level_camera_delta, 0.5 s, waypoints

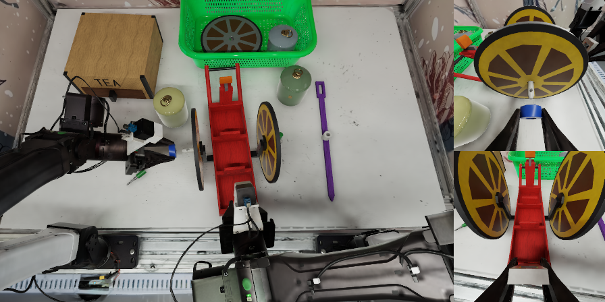R 28 592 91, -11 62 78, 99 3 12, 32. L -134 594 215, 88 46 9, 11 -1 -99, 29. Camera 700, 0 94 34, 100 0 0

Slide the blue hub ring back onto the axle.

R500500500500500500468 L505502502500500500471
